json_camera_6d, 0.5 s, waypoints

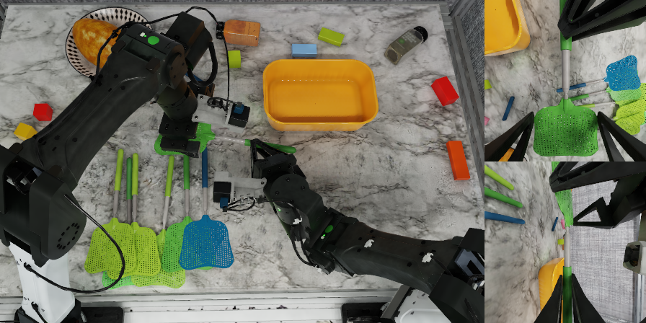R 25 -26 772, -40 -71 58, 5 -65 -76, 12. L -80 -56 776, 24 40 89, -19 91 -36, 89. Camera 850, 2 -36 -93
{"right": {"position": [0.025, -0.026, 0.772], "rotation": [-0.917, 0.271, -0.294, 0.053, -0.647, -0.761], "gripper": 0.012}, "left": {"position": [-0.080, -0.056, 0.776], "rotation": [0.953, 0.085, -0.292, -0.192, 0.913, -0.360], "gripper": 0.089}}

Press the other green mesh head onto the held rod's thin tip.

{"right": {"position": [0.024, -0.027, 0.770], "rotation": [-0.912, 0.278, -0.303, 0.056, -0.645, -0.762], "gripper": 0.000}, "left": {"position": [-0.065, -0.051, 0.774], "rotation": [0.951, 0.080, -0.298, -0.191, 0.911, -0.365], "gripper": 0.092}}
